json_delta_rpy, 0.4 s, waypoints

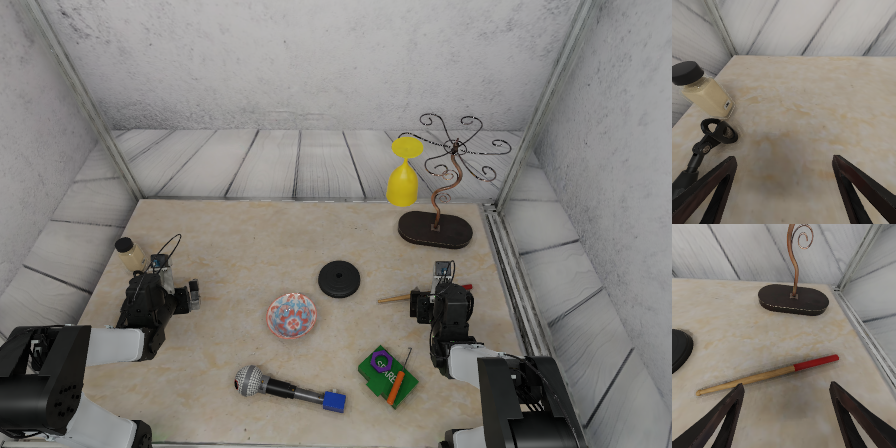R 363 -310 88, 87 -10 -48, -6 -99 9, 88. L 382 336 76, 85 14 -50, 13 -99 -5, 96. Camera -131 -80 895, 66 2 -75, 2 -100 -1

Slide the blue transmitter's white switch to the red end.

{"right": {"position": {"x": -44.7, "y": 62.8, "z": 3.4}, "rotation": {"roll": -3.4, "pitch": 9.3, "yaw": 15.2}, "grip": 0.83}}
